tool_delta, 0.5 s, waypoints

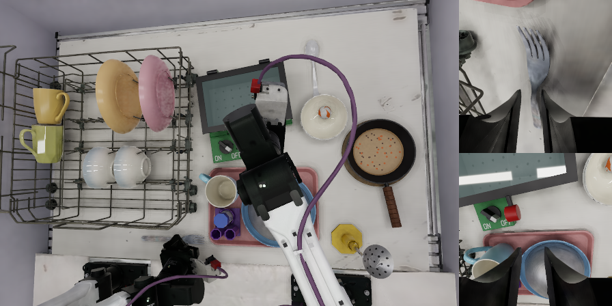R -55 667 76, -7 87 49, 99 11 -6, 26. L -312 850 -185, 10 89 45, 2 45 -90, 21. Camera 876, -19 98 8, 98 19 0

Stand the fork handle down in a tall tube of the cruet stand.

R560543552501509489501 L491503508499498502499
